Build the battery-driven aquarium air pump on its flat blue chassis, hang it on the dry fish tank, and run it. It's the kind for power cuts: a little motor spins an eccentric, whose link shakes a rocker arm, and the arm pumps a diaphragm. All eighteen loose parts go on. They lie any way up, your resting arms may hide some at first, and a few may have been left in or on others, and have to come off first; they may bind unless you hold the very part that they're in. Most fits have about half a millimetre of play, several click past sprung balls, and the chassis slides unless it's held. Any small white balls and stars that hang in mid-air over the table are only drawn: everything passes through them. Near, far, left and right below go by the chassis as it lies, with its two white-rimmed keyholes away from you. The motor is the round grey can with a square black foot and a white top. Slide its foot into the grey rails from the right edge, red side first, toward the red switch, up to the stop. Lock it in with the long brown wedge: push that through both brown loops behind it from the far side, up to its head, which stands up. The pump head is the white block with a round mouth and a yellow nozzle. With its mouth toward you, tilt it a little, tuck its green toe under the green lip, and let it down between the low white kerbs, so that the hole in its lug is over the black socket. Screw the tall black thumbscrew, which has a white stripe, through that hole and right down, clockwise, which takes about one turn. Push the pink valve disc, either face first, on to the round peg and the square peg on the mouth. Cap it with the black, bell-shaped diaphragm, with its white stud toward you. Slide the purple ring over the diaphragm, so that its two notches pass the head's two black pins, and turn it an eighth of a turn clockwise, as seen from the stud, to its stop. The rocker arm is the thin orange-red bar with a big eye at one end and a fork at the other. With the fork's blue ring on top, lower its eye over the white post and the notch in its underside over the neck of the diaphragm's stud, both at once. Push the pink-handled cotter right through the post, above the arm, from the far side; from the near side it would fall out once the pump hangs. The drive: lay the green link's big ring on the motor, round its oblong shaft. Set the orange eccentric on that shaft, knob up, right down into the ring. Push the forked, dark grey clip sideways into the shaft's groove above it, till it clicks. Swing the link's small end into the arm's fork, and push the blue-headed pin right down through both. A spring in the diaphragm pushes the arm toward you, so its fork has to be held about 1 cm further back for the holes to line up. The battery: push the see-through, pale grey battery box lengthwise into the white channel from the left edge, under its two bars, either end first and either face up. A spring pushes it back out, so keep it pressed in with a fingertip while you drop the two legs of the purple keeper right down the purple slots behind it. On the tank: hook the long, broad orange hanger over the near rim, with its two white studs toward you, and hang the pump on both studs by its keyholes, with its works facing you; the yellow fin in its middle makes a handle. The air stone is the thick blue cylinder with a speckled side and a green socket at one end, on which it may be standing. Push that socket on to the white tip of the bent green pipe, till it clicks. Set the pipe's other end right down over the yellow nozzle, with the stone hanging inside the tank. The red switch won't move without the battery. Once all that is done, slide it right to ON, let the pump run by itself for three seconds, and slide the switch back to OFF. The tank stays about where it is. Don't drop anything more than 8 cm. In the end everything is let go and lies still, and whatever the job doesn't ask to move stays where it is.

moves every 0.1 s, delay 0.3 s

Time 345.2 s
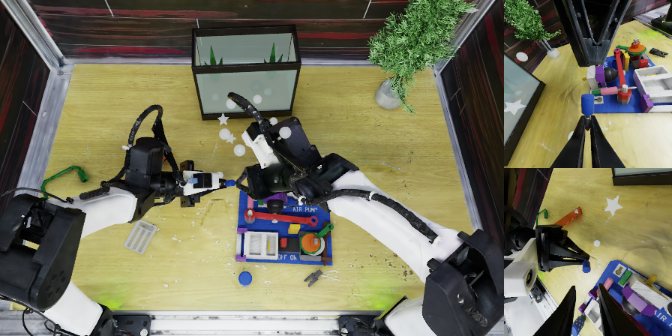C566 R500677324437575522574548547031 L489691328591537517505531405006

hold
R498502500498502501500
R496504500496504502500
R494506501494507503500
R493508503492510504500
R491511503491511505500
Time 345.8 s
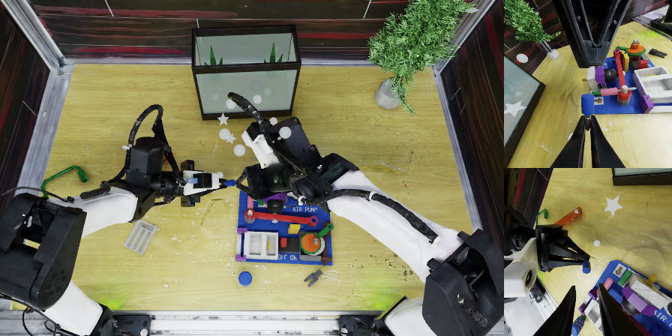C566 R500677324437575522574549546031 L490691328592537516504532405006

R490514503490511504500
R490518502489511504500
R491521501489511503500
R491521502491509502500
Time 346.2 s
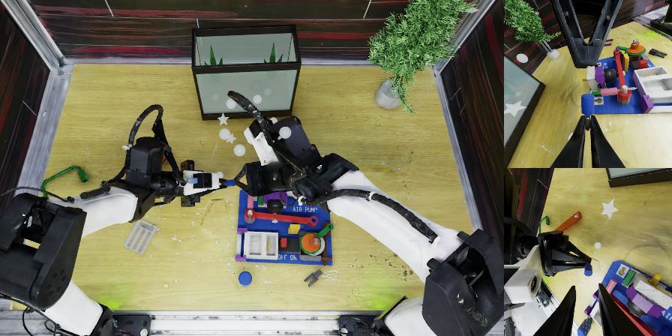C566 R499676325436573523575554538031 L490691328592537516504531405006

R491522501493506501500
R492523500494504500500
R494520500495503499500
R494519500496502499500
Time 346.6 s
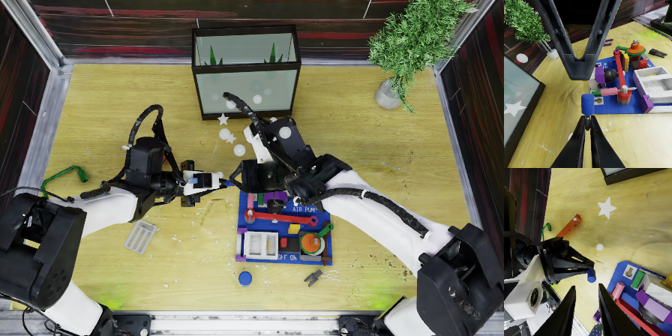C566 R496678326435572524575559529031 L490691328592537516504531405006

R494519500497502499500
R492520501497502499500
R493518500498502499500
R495517500498502499500
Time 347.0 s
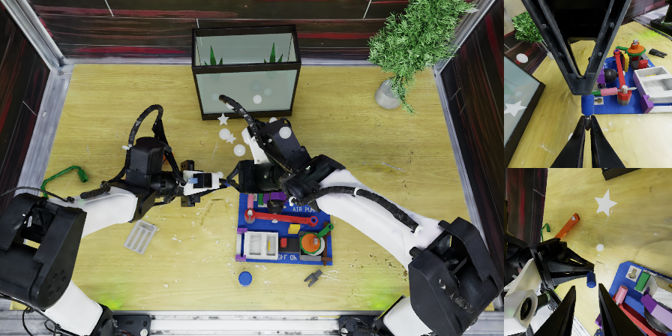C566 R495680326435572523576560526031 L490691328592537516504531405006

R497514500
R498514500498502499500
R499515499497501498500
R499515498497501498500
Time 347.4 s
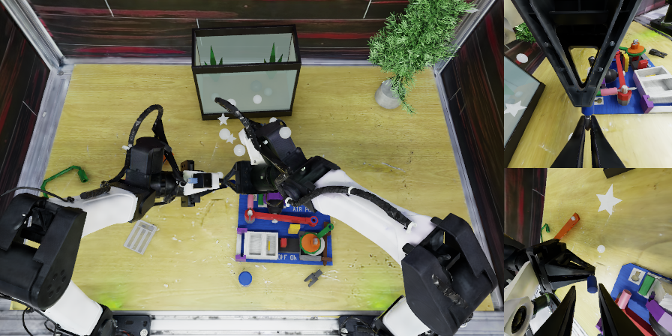C566 R493682327435572523575560526031 L490691328592537516504531405006

R499514498497501498500
R500509498
R501505498
R502503499
